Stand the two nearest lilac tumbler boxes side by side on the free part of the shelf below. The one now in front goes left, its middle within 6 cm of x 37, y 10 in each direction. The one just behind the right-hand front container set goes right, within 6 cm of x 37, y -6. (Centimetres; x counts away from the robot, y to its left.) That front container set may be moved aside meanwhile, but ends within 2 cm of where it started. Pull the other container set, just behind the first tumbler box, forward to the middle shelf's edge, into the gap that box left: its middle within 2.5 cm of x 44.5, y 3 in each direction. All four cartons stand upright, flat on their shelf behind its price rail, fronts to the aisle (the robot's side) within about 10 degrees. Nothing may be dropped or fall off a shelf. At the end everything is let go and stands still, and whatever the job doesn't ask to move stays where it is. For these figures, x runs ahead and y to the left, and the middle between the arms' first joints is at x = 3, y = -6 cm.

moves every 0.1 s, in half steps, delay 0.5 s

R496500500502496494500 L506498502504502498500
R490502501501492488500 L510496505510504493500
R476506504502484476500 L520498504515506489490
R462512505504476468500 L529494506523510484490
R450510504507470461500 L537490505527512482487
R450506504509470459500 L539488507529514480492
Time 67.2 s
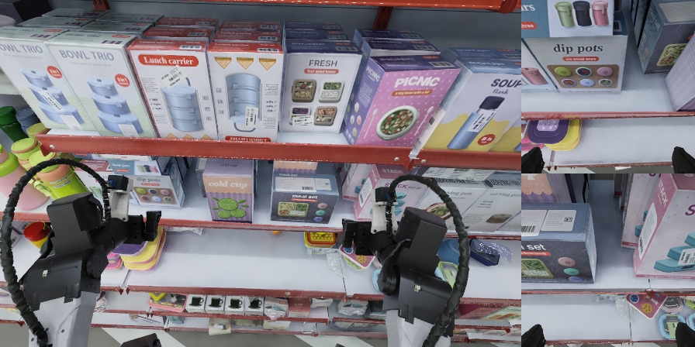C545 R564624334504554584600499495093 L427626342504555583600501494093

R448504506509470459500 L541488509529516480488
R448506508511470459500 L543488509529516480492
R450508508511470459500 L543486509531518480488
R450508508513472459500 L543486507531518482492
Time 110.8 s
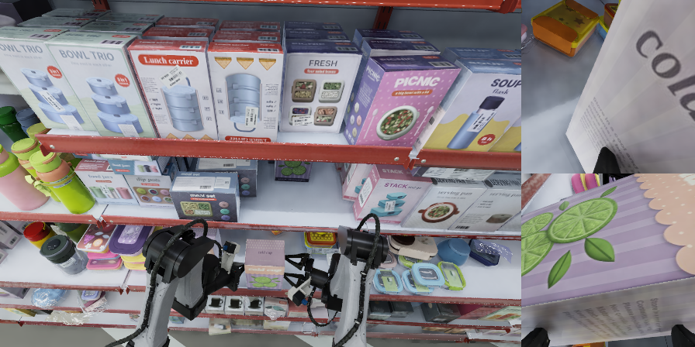C545 R523711344410512541500404528088 L490711346568546557573464442000

R461504469503470512500 L564474499517522483500
R461506465503470512500 L564474491515526481500
R461500459505470510500 L563470485515528481500
R463496461505470510500 L567466485514530479500
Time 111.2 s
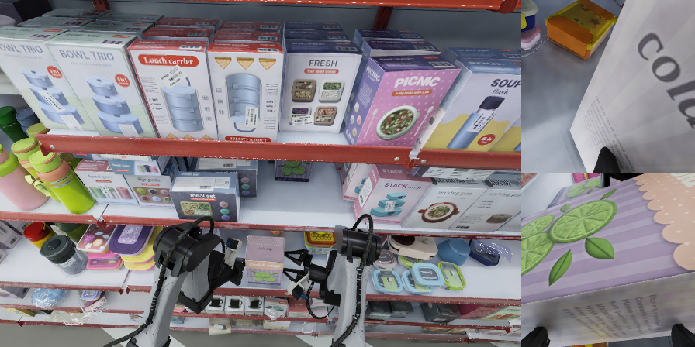C545 R523716350409511541501404527088 L491716352563548561577467446000

R463494463507472510500 L567466483514530479500
R463494459507472510500 L565468479512530479500
R463496457507470510500 L564472477511530481500
R460498453507470508500 L562478473509532483500
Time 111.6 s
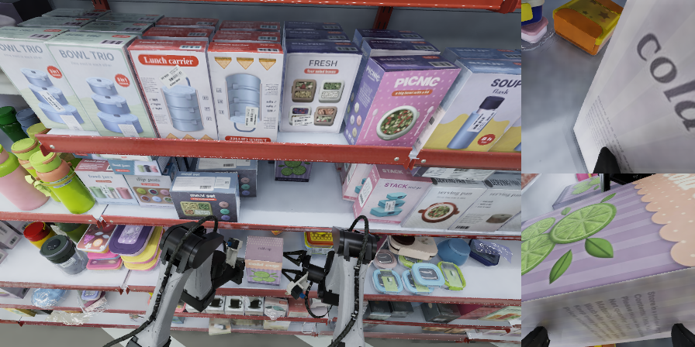C545 R523720351409511540501404529088 L490721354561550562579468448000

R460500453505470508500 L562480471507532483500
R460500453505472508500 L562480471507530483500
R460498451503472508500 L562480471507530483500
R460498451503472508500 L562480471505532484500
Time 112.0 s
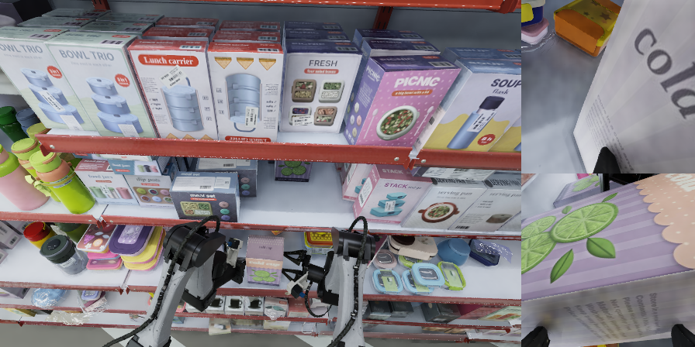C545 R523721352409510540502404529088 L491721355561548563579468448000

R460498451503472508500 L562480471505532484500
R460498453503472508500 L562480471505530486500
R460498451503472508500 L562480471505532486500
R460498451501472508500 L562480469505532486500
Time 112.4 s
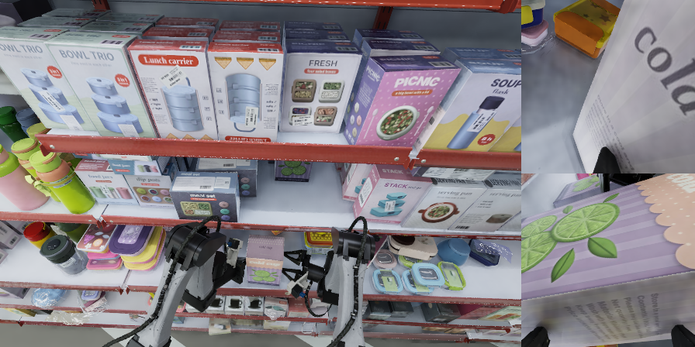C545 R523722352409510540502404528088 L491722355561547563579468448000

R460498451501472508500 L562480469505532486500
R466500450499474508500 L556482472503528486500
R472500452495478508500 L548486472501526488500
R487498457489484509500 L532492475499520492500
R501496464485490509500 L517500481496514496500
R516490469479498508500 L498502480494506500500
R526482478479506508500 L482506479490500505500
R530466478476512506500 L475500464488494507500
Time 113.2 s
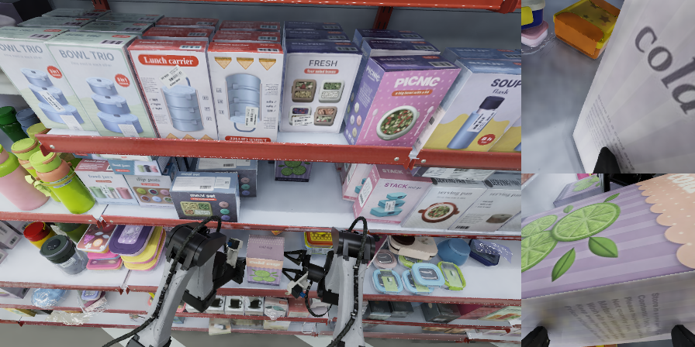C545 R523722352409510539502404527088 L491722355561547564579468447000

R532456477474518506500 L472494450487490509500
R523446466467520509500 L477480438487490511500
R515442463463522509500 L483472433489490511500
R511436465457524511500 L481460437491492511500
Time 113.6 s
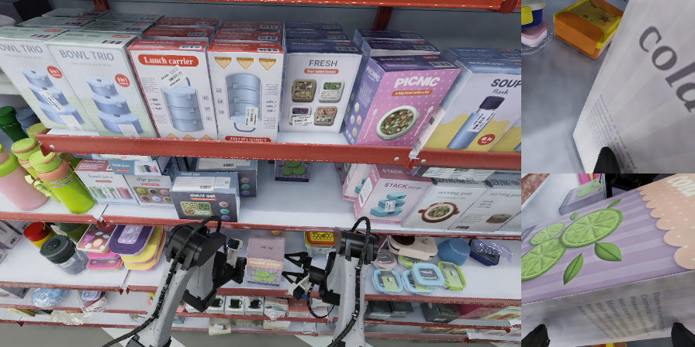C545 R524722350408511539503406535088 L491722355561547563579468448000

R512428471455526514500 L474460444491492511500
R511422481453528516500 L463452459493490513500
R511420483449528518500 L459448467495490512500
R509424483447530520500 L457446469495492512500
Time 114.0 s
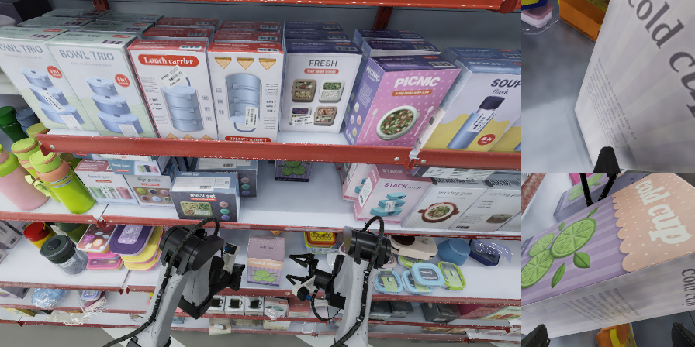C545 R528716345412514545509412546088 L488720347558554561581468452000

R506428479444530522500 L455452467493492515500
R507430481446532522500 L455456465491494515500
R509432483446534522500 L455460465491494517500
R503436490452540522500 L449466466493498517500
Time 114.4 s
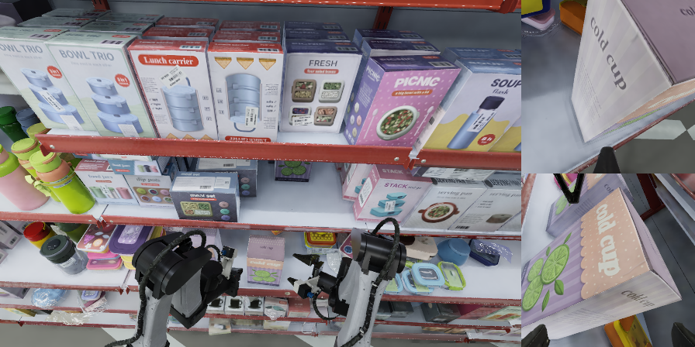C545 R529703340417519552520423560088 L486709340555555563583470453000

R493446492454544524500 L446470472497500516500
R471468492456548525500 L434476481501500514500
R461480495462554527500 L434476483503504512500
R476498500470544522500 L455494483499506510500
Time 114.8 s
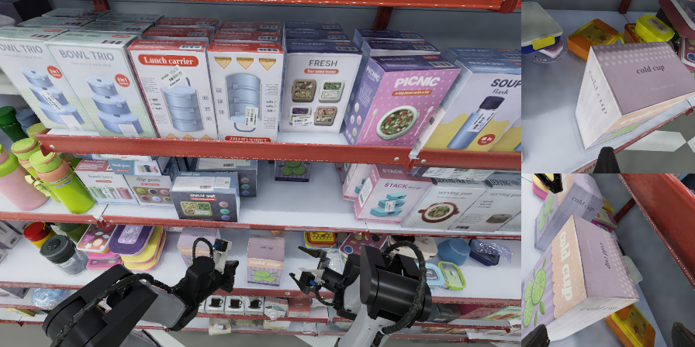C545 R530687339424523560535435568088 L483691339554549568584471454000

R478496506475548520500 L457494483501510510500
R475488510479550520500 L455488487505510508500
R472484502485540515500 L459486491504508506500
R476478506489542517500 L465468495510510501500
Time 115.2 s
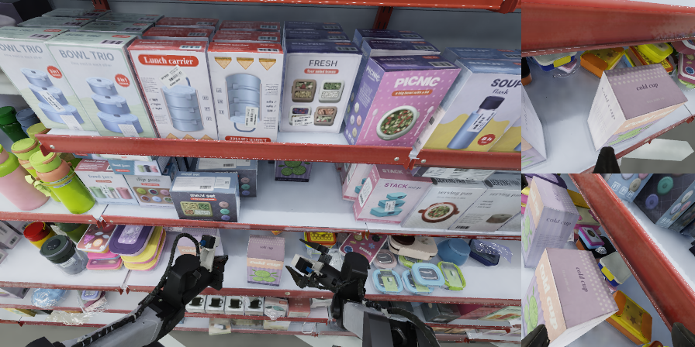C545 R526674338432525569551447568088 L474680338551545574586476455000

R477478510489544517500 L465466495510512501500
R469472508493538517500 L466464497512510501500
R465452515498538520500 L464460497514508501500
R464440521500540524500 L466454497516510501500
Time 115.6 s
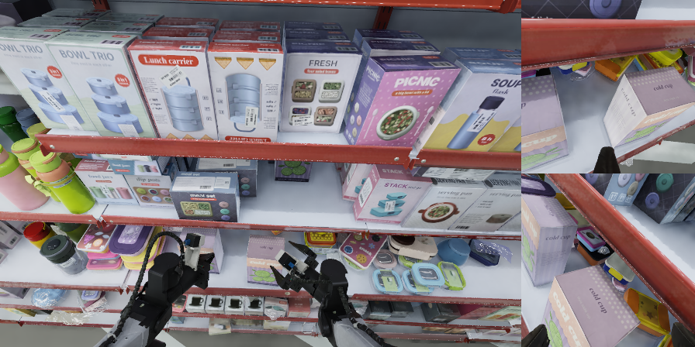C545 R515672336440527575564460566088 L464676338547543577588480457000

R455440516502536524500 L464454499516508501500
R453446514500536524505 L460452501518508501500
R453446514498536526505 L462456501516508503500
R453446516498532526500 L462458501516506503500
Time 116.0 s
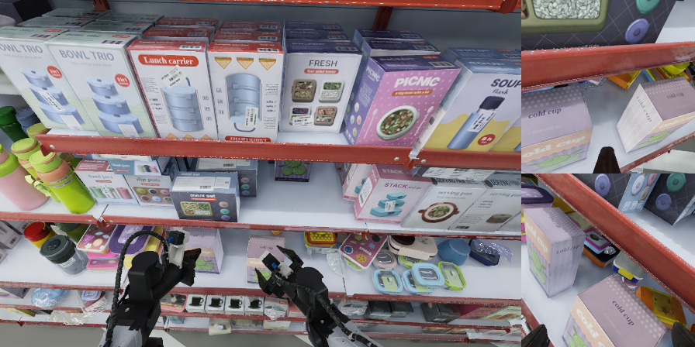C545 R506671334447530579573468561088 L456671339546539580589482458000

R451440516496532530500 L460454503516506503500
R447440516495530535500 L458454503516504501500
R451440516493528539500 L458452505516504501500
R459442515493526541500 L464452507516504503500
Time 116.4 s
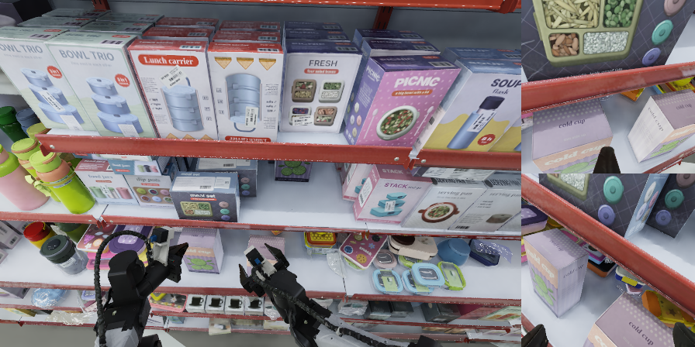C545 R495666333453528584581475553091 L447664340543532584590486459000

R470446524495522537500 L471450516516502505500
R472448532496518530500 L474450528519500507500
R483458541498512522500 L485458537515502507500
R493466543499508514500 L491468539512502505500
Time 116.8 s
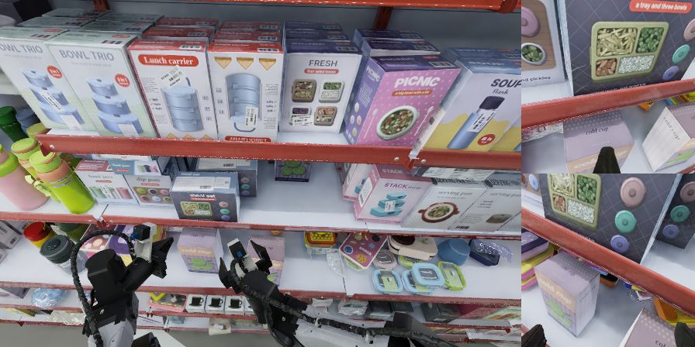C545 R484659334459526587588488546092 L437658342539526588592488462000

R501474540501506510500 L495472537510500503500
R499478534502502506500 L498476532508500503500
R494478527502500506500 L498474526510498503500
R496476522504500506500 L498478522508500503500
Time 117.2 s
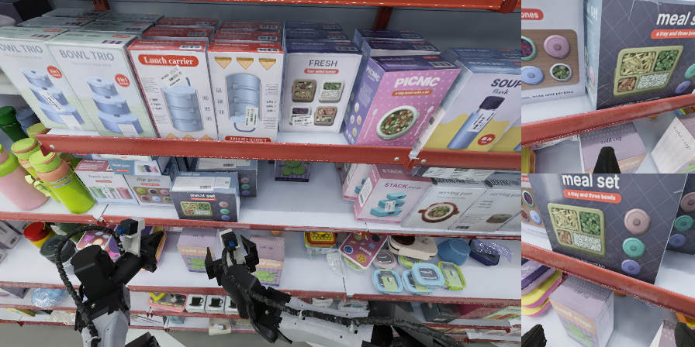C545 R477653336462523590592503538092 L431653345538523590593490464000

R500474524504500506500 L499484518
R502474524504502506500 L503488518502502502500
R502474526506502506500 L505488518
R500474520506502506500 L503488514
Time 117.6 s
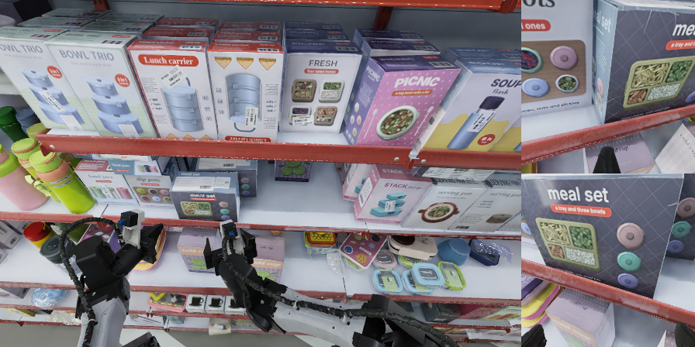C545 R476652341464523590593506535092 L431652350538522590592490463000

R499476514506500504500 L501490508
R497472510506500506500 L500490506
R497470510506500506500 L500488506
R497470510506500506500 L500488506
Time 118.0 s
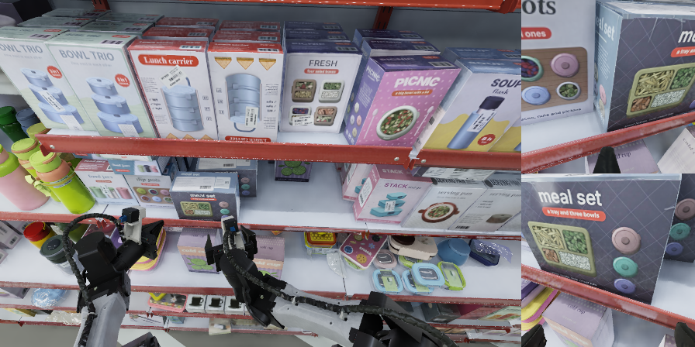C545 R477652344465524591594506534092 L431651352538522590592491463000

R497470510506500506500 L500488504
R497472510506500506500 L500488504
R499474510506500506500 L500488504
R499474510506500506500 L500488504
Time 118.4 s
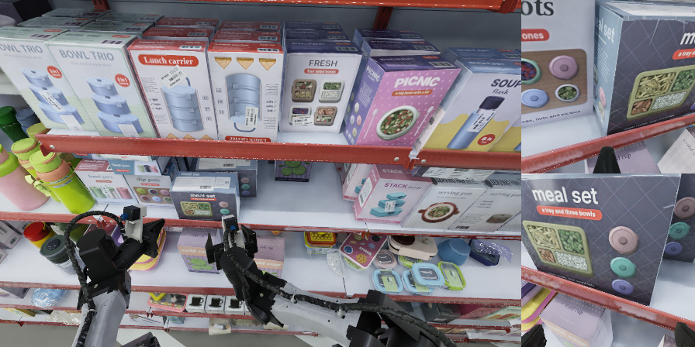C545 R477653345465524591594506534092 L431651353538522590592491463000

R499474510506500506500 L500488504
R499474510506500506500 L500488504
R499474510506500506500 L500492504
R499474508506500506500 L500496502
R496474506506500506500
R496474506506500506500
